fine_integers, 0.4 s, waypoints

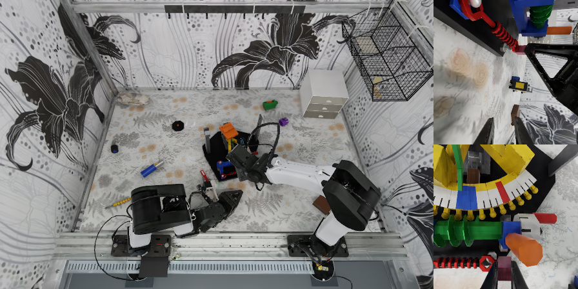R 278 -78 66, 53 -2 -85, 24 -95 18, 15. L 169 -36 49, 64 -70 -32, 21 -24 95, 20. Camera -125 39 903, 52 1 -86, 0 -100 -1
27807,-7762,6560,28928,4322,8204,1534,16941,-3617,4905,18009,6910,5057,2002

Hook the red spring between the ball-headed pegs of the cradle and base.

27830,-8073,6338,28843,4158,8379,0,16940,-3590,4871,17996,6822,5182,2036
